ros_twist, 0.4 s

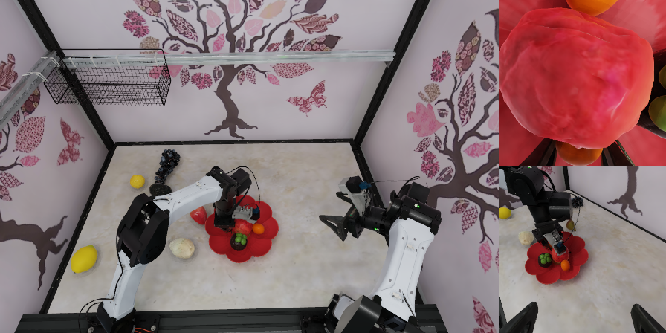R 236 -286 274, 58 68 -44, 75 -66 -2, 92. L 309 17 47, -1 1 -100, -100 6 1, 38. Camera -126 -54 888, 64 -1 -77, -2 -100 0

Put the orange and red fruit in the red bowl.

right_twist: {linear: {x: 0.000, y: 0.000, z: 0.000}, angular: {x: 0.00, y: 0.00, z: 0.00}}
right_gripper: {position: 0.093}
left_twist: {linear: {x: 0.002, y: 0.000, z: 0.002}, angular: {x: 0.00, y: 0.00, z: 0.00}}
left_gripper: {position: 0.050}
